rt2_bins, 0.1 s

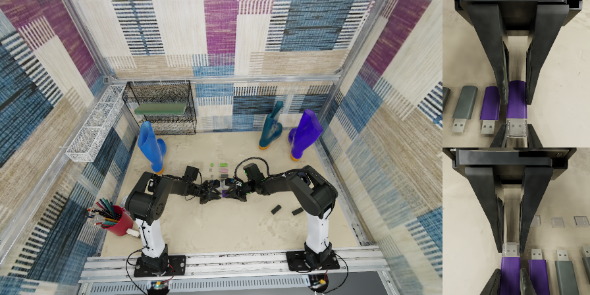R 290 23 30, -1 83 -56, 100 0 -2, 18. L 290 66 24, 0 -84 -54, -100 -1 1, 17. Camera -120 53 896, 64 -1 -77, -3 -100 -1

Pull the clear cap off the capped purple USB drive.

0 128 128 128 128 128 128 244 128 130 128 128 128 128 249
